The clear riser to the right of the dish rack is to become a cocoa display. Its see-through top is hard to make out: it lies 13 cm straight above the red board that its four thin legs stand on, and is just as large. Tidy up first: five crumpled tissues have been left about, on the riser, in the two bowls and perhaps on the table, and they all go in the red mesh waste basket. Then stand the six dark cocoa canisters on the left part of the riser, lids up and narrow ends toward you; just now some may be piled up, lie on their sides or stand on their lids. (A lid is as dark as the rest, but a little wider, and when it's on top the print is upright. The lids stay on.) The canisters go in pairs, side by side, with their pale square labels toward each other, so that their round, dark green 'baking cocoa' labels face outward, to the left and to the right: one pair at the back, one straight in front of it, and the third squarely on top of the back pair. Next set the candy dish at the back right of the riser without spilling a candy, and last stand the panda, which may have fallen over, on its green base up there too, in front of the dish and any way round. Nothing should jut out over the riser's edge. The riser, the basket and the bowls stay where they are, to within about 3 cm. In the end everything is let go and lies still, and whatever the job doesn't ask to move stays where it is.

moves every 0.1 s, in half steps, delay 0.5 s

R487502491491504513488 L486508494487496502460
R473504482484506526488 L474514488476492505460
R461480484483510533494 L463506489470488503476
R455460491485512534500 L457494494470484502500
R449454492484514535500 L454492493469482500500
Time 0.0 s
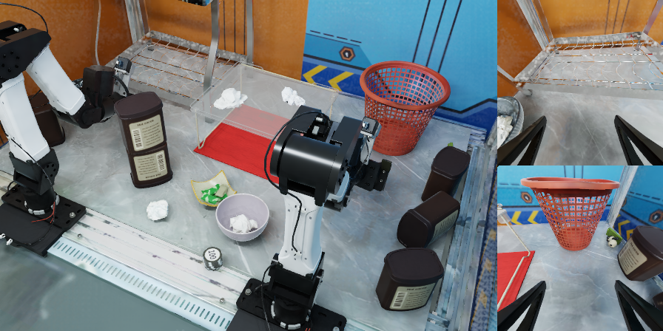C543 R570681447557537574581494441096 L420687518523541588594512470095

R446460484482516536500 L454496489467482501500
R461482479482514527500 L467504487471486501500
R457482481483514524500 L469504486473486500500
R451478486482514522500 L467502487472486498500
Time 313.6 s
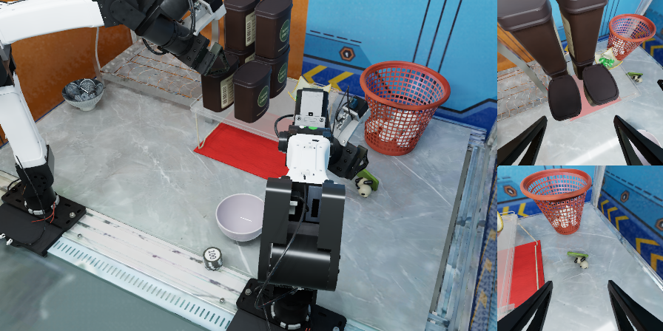C543 R554664431562558553566498425077 L479631473554568551565505424093

R509532505510514493500 L436504511496502502500
R509530505510514493500 L436506514496500502500
R511528504510512493500 L436506516496498500500
R511530504508512494500 L438506515496496500500
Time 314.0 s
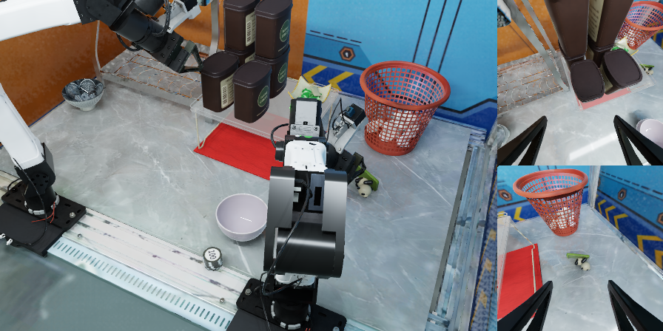C543 R554669433566555552561501421077 L465633476549571550567505426093

R510532502506510495500 L438508515496496500500
R510532502505508496500 L438508515496494500500
R509530500503508496500 L437510517495492498500
R511530499503506496500 L438508519495490498500
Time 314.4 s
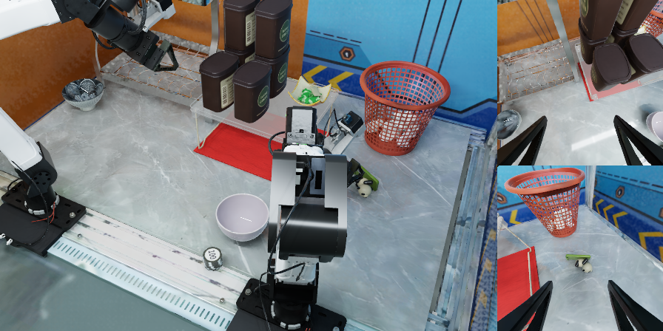C543 R555673435569551551558503418077 L450635479544574550571505430093

R512530497501506497500 L441508520495490498500
R514532493500506496500 L441508520496488497500
R513530494498506496500 L441508520496486497500
R513528491496506497500 L447508519496488497500
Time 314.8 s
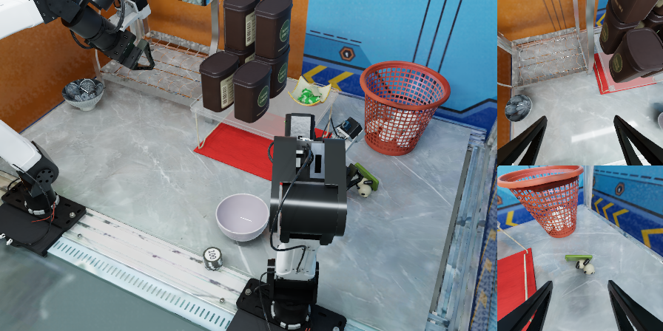C543 R556678437571550550556504417077 L436637483537577552577505437093

R513520489496506497500 L474500515500496496500
R514520487496504497500 L483500515500498496500
R513522485495504498500 L487498515502498495500
R513526485494504496500 L482498518502494495500
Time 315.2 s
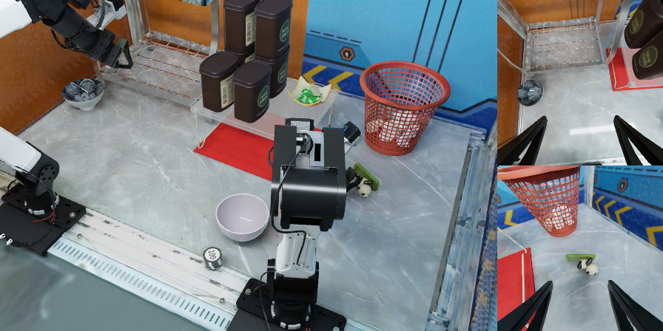C543 R556681438571549550555505417077 L422640486529580553585504448093

R508528485492502497500 L486498516502496495500
R508524485492502497500 L496494515502500495500
R507522483492502497500 L503494514504502494500
R507522483490502498500 L503494514505502496500
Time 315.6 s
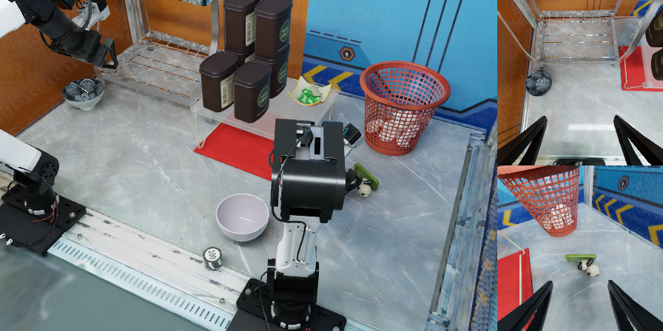C543 R557683439572548550554506416077 L412642488523582553590502457093

R507526483490502498500 L501494515505502496500
R508528480488502499500 L499494516505500496500
R508528480488500499500 L499494516505500496500
R506526481490500498500 L503494514505502496500
